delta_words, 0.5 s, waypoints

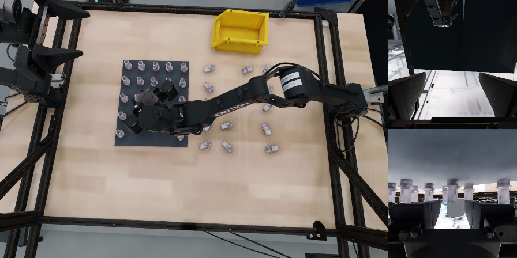R -164 726 311, -67 41 62, -68 1 -74, 34. L -212 406 305, 100 4 -4, 4 -1 100, 80. Camera 768, 1 96 28, 100 -1 0

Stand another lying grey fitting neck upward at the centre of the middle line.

R right 44 up 196 near 22 tipnear 24 ccw 20 tipright 7 open 1 L right 0
